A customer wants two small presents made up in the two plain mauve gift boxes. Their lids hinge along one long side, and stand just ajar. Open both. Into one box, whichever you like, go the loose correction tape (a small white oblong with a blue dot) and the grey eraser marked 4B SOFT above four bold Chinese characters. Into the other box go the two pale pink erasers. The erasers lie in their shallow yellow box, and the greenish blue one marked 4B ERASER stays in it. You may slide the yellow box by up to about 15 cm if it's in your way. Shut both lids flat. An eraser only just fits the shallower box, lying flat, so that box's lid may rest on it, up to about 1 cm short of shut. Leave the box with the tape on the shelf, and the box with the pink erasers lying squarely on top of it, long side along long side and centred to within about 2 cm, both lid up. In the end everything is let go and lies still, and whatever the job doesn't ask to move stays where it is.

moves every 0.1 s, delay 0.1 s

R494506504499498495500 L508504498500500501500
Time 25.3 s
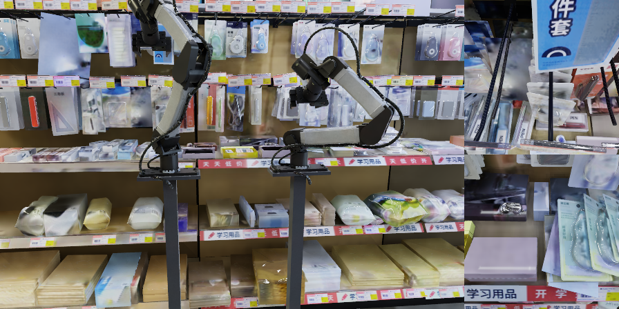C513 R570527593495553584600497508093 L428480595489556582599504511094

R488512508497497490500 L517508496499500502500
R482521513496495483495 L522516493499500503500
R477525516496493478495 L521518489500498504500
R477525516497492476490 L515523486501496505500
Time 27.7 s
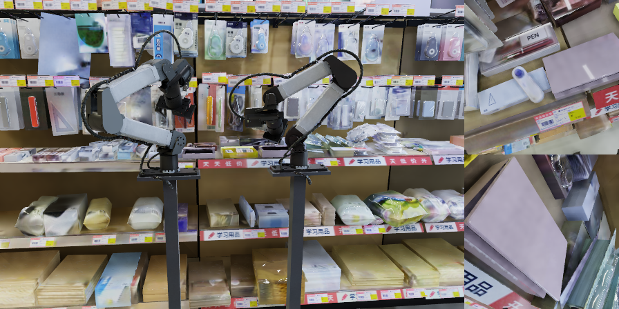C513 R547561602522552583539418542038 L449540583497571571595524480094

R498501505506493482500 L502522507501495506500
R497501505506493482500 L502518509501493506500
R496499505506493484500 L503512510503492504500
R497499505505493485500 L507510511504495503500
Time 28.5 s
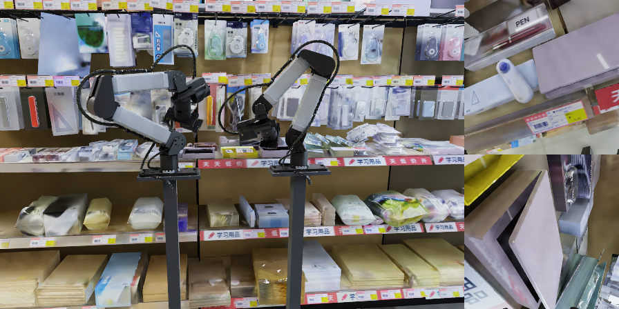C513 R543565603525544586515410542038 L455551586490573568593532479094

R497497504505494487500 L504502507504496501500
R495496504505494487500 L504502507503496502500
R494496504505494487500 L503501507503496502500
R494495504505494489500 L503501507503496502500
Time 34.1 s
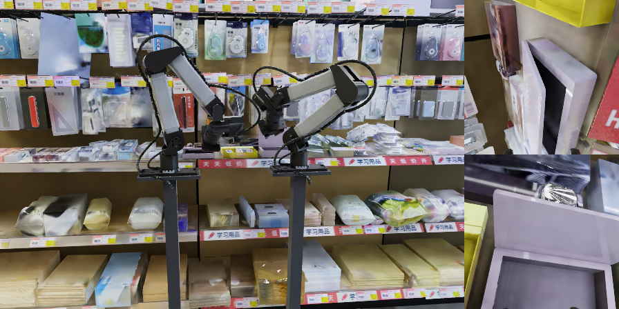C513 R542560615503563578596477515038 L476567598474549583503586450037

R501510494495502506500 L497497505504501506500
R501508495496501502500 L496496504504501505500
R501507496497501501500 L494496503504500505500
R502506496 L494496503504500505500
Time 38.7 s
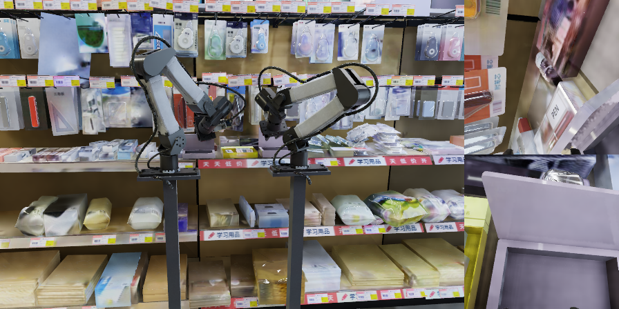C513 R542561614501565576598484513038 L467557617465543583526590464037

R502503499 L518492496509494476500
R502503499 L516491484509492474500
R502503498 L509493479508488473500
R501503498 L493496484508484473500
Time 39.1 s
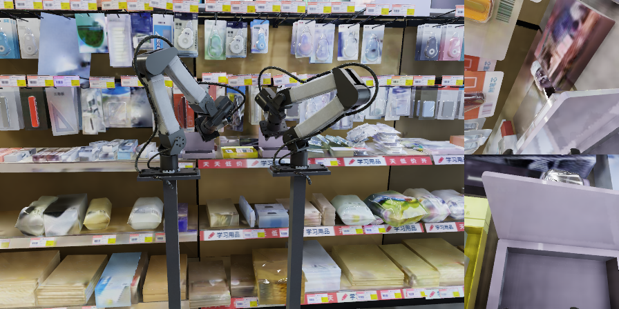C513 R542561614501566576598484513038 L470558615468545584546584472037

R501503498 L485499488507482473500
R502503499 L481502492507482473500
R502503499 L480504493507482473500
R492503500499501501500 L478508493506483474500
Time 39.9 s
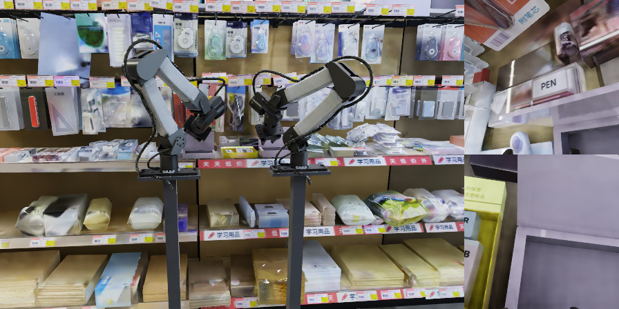C513 R535567612500571570597484516038 L457559610459550577581558505037

R460490517505511517500 L490512494502491479500
R460494516504512517500 L489512494503490478500
R467493514504510515500 L493511495502492481500
R474498512504509513500 L492512495502492480500
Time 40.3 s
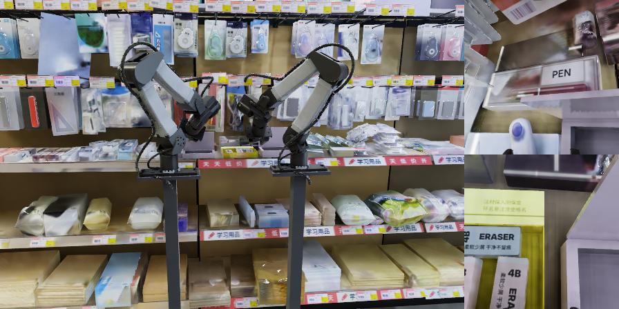C513 R525568615498572569599494510038 L452561609458553574587546516037

R482502509505507511500 L490513494502491479500
R487501508504505508500 L486513493503488476500
R492499506504504504500 L488513494504489476500
R498496505504503502500 L495512496503493480500
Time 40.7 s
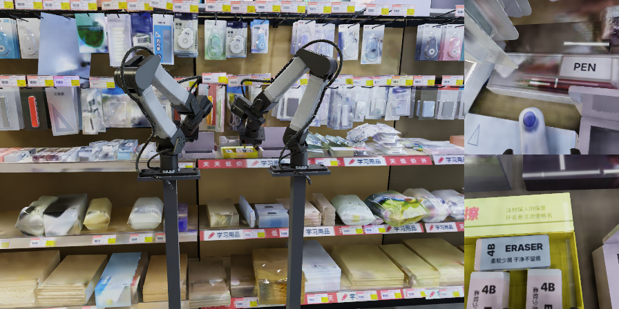C513 R520570616495571570600502505038 L446563607458558570591530530037

R499496504504503501500 L498512496502495482500
R499495504504503501500 L501510498502497484500
R499495504505502501500 L500509498502496484500
R499495505505502501500 L500509497501497485500
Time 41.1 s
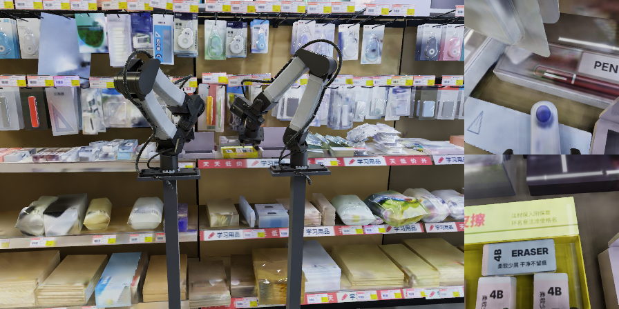C513 R519570617494570571600505504038 L442566605459562567590515540037

R500495505505502501500 L502509498501498487500
R503499502502502498500 L504507499501500491500
R506502499500501496500 L507505501501502494500
R507502499500501496500 L507503502501503495500
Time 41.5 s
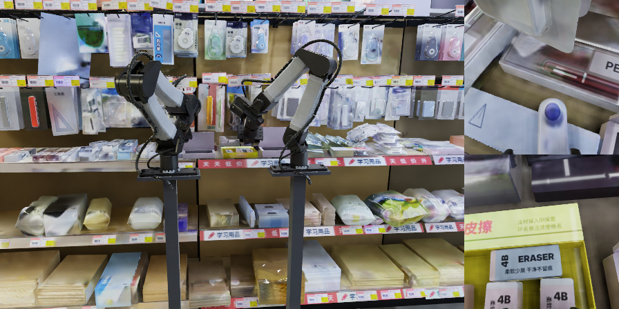C513 R518569617493569572600507503038 L441567604461564566589509544037

R506502499500501496500 L506503502501502495500
R505501500500501497500 L506503502501502496500
R505501500500501497500 L506502502501502496500
R505501500500501497500 L506502502502502496500
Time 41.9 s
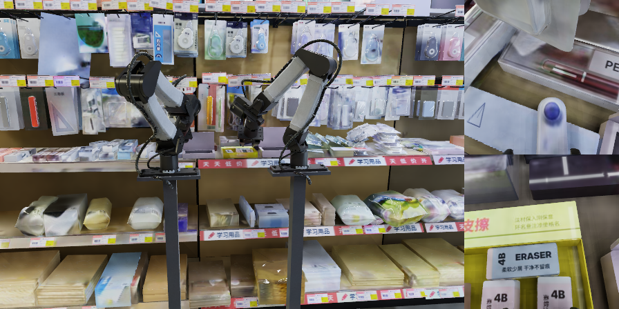C513 R519569617494570572600506503038 L441567604461564566589509544037

R504501500 L506501502502502496500
R504501500 L506502502502502496500
R504500500 L506502502501502496500
R504500501 L506502502501502496500
R504500501 L506502502501503496500
R504500501 L506502502502503496500
R503500500 L506502502502503496500
R503500500 L506502502502502496500
R503500500 L506502502502502496500
R504500501 L506502502501502496500
R505501501500500496500 L506506510504504495500
R506502501500500494500 L505509516506505493500
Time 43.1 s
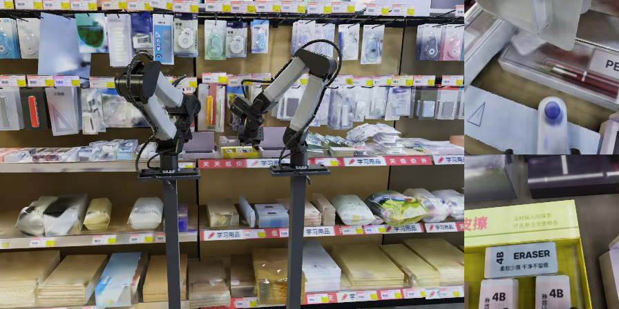C513 R519570617494570572600506503038 L441567604461564566589508544037

R506503500499500493500 L505510521508506493500
R506503500499499493500 L509505520507507493500
R503500500500499496500 L511496517507506495500
R500498501 L509490513507504497500
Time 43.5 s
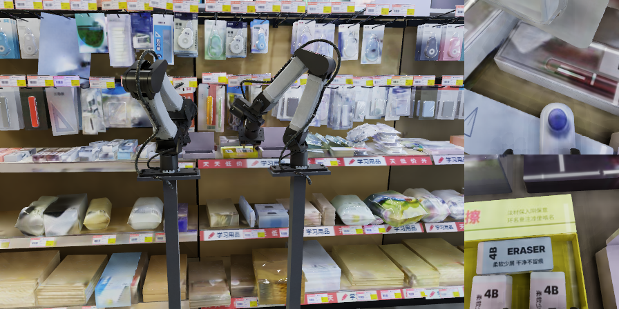C513 R520571617496571570600502504038 L439571607463565567590505544037

R500498501 L507494508504503498500
R500498501 L506498506502503499500
R500498502 L505501505500503499500
R500498502 L505502505500503499500
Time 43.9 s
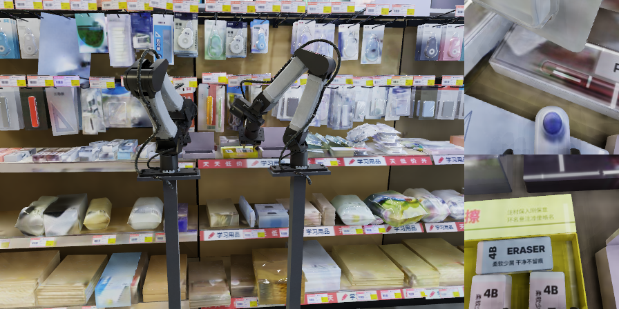C513 R520571617496571570600502504038 L439572607463565566590506544037

R501498502 L505503505500503499500
R501498502 L506503504500503499500
R501498502 L506500505501503499500
R500497502 L506497506502503499500
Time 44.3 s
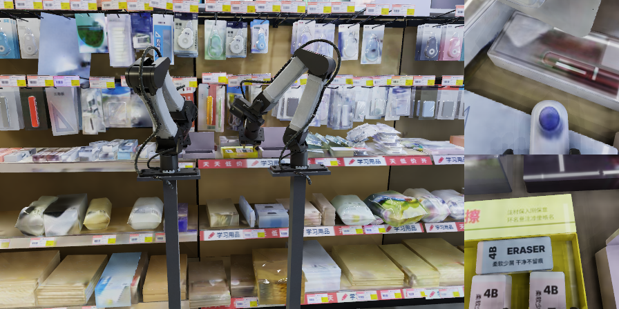C513 R520571617496571570600502504038 L439574607462567564589508544037

R500498502 L506498504502503498500
R500498502 L505498504502503498500
R500498502 L505498504502503498500
R500498502 L506498504502503498500
R500498501 L506498504502503498500
R500497502 L506498504502503498500
R500497502 L506498504502503498500
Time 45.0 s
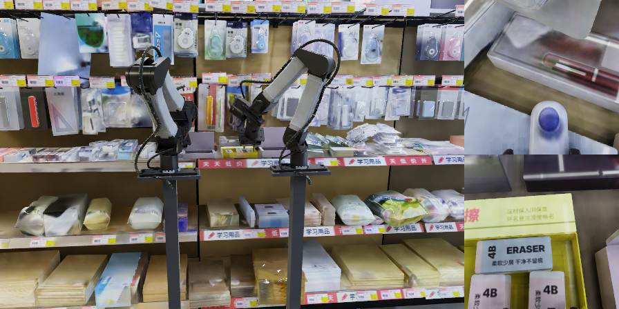C513 R520571617496571570600502505037 L439574607462567564589508544037

R500497502 L506498504502503498500
R500497502 L506498504502503498500
R500497502 L506498504502503498500
R500497502 L506498504502503498500
R501500501500501499500 L505498504502503498500
R502503500499501498500 L505498504502503498500
R503506500499501497500 L504498504
R503508499498501496500 L504498503
R503508499498500496500 L503498503
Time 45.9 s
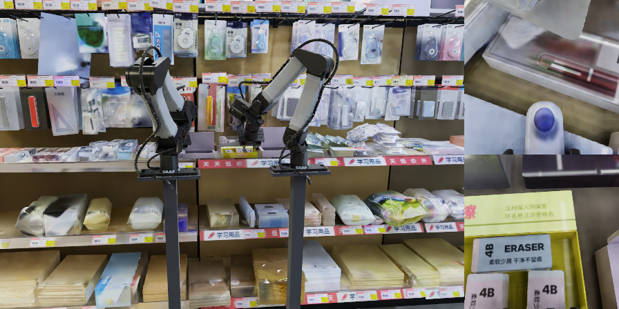C513 R520573616498572569600499505037 L440574607463567565590508543037

R503506499499500497500 L503498502
R502503500 L503498502
L503498502
L502499502
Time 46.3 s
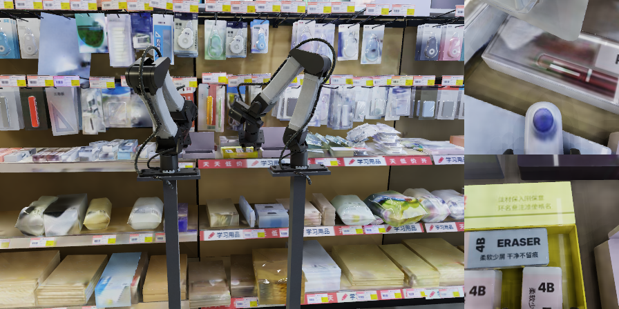C513 R520574616499573568600496505037 L440573607464566565590508542037

L502499502
L502499502
L503499502
L503499502
L502499502
L502499501
L502499501
L502499501
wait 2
R501501499500501500495 L501500501500500500495
R501501499500501500495 L501500501500500500495
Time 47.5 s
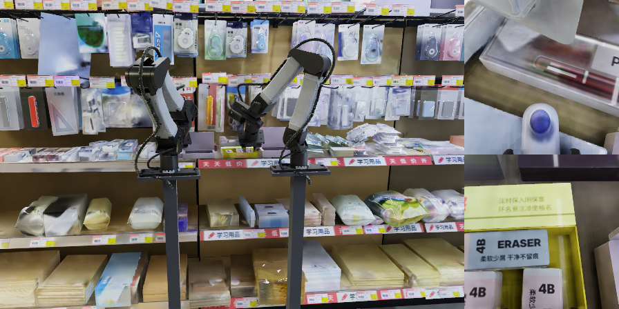C513 R520574616499573569600496505037 L440573608464566566591507542036

R501501499499501500490 L501500500500500500490
R501500500499500500490 L500500500500500500490
R501500500499500500490 L500500500500500500490
R500500499499500500490 L500500500500500500490
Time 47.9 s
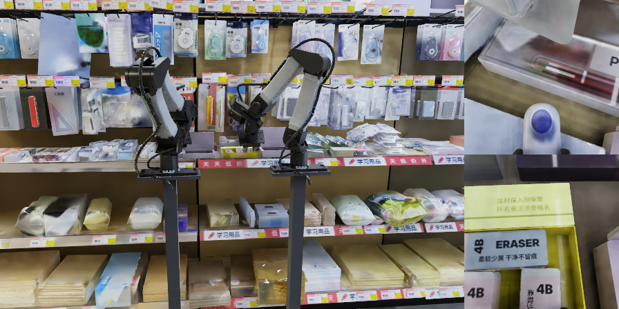C513 R521574616500573569600496505025 L440573608465566566591507542024

R500500499499500500490 L500500500500500500495
R500500499499500500490 L500500500500500500495
R500500499499500500490 L500500500500500500495
R500500499499500500495 L500500500500500500505
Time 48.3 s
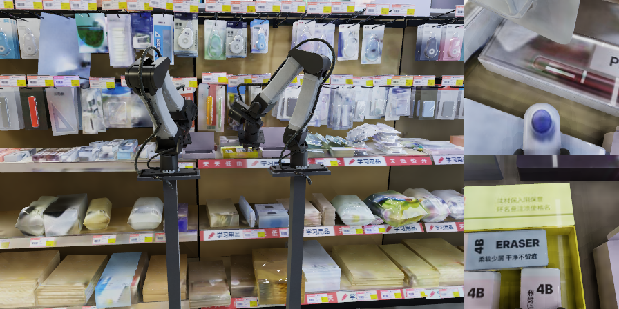C513 R521574616500573569600496505022 L440573608465566566591507542024

R500500499499500500495
R500492499499500500495 L500490500
R500484499499500500505 L500481500
R499477499 L501475500500507499500
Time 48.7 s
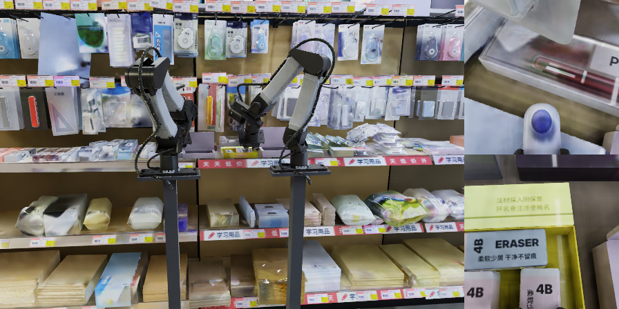C513 R521574616500573568600495505022 L440572608465566566591507542024

R497471501 L503473500500515499500
R501473502501500502500 L507481497498521500500
R507477501 L513490494495526502500
R512480501501499501500 L520497495494529502500
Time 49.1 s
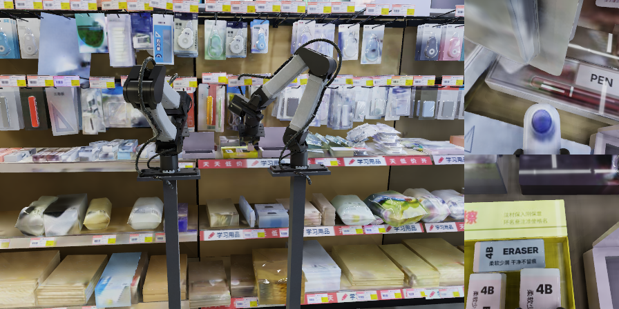C513 R522567616500572569600496504022 L441564608476563574596503529024

R512480502501498502500 L522500496495530502500
R515481502502497502500 L524501497496530502500
R519485502501497502500 L525502497497530502500
R523489500500496501500 L525503496498531501500
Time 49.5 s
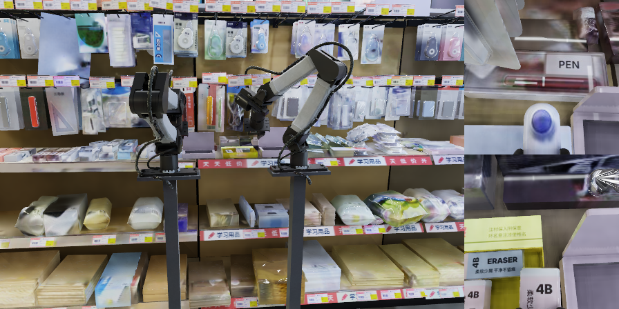C513 R527561618500570571600497503022 L444563607491565576600506507024

R525494499499496500500 L524503495499530500500
R524498498499495500500 L524503494500531499500
R522502497499494500500 L526504493500532499500
R521504497499493500500 L527504493500532498500
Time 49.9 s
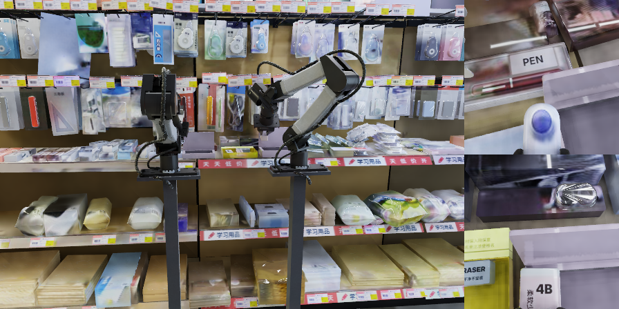C513 R537557619501569573600498501022 L448564607509565576598507483024

R519504498499493500500 L528505493500532497500
R515504499499493501500 L527503495500532497500
R511504500500492501500 L526499497501532497500
R509506501500492501500 L526495502503532497500
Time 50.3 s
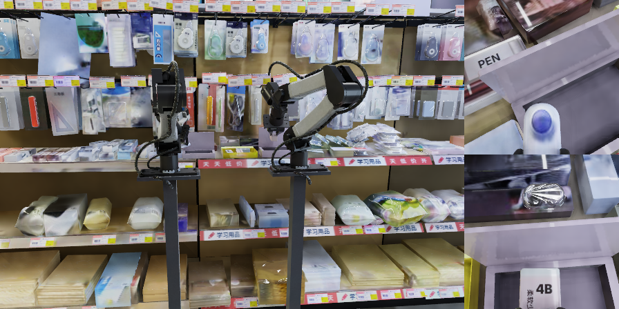C513 R547558619502568573600498500022 L454568605531568567589504454024

R508505502501492502500 L525489507505532497500
R503504504502492503500 L524487513506531497500
R498504506503492503500 L522486516506530498500
R492500509505491504500 L520487518508526498500
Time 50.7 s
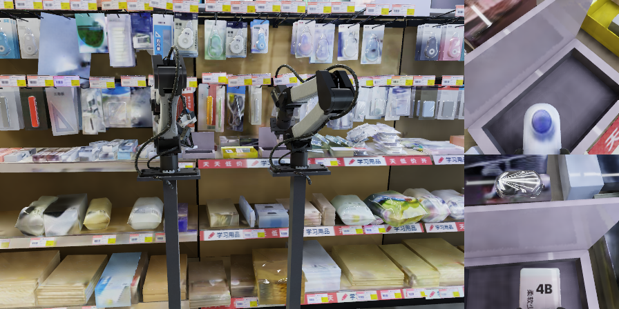C513 R553562618503570571600496501022 L459569607549569553573500432024

R491496512507492505500 L518488517509522498500
R491492514508493506500 L517488515510518498500
R490490513508494505500 L514489513508515497500
R489490512508494505500 L511489512507512497500
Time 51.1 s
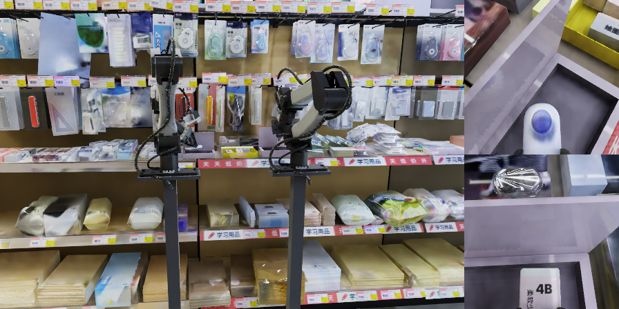C513 R554564620500569572600497503022 L463569611557568547561503421024

R490494508505495504500 L508492508504508497500
R493498504503497503500 L506494503501504497500
R495500501501498502500 L504497499499502497500
R495500501 L503497498498501497500
